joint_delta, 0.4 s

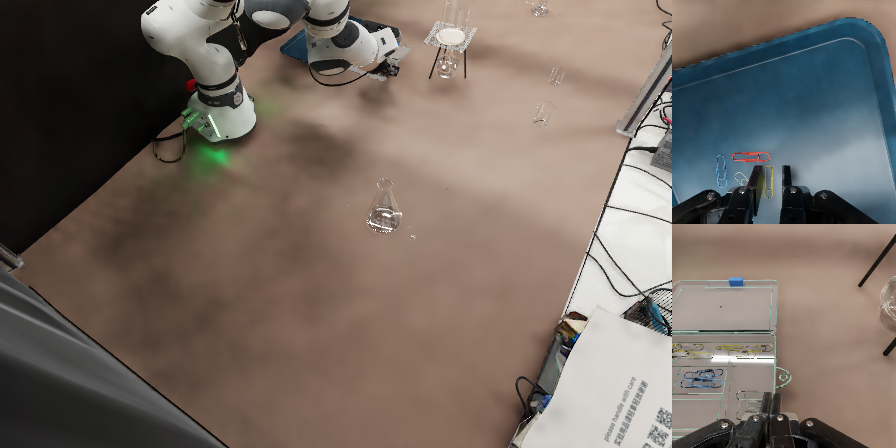R joints -12 49 47 -151 -12 205 -61, 286 -106 23, -1 65 -76, 100 1 0, 3. L joints -100 33 8 -117 -7 149 25, -1 -63 20, 1 1 -100, -93 36 -1, 20. Camera 845 -1142 900, -36 44 -82, 83 55 -7

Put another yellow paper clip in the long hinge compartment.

R500500500500500500500497 L501505499504499501501499
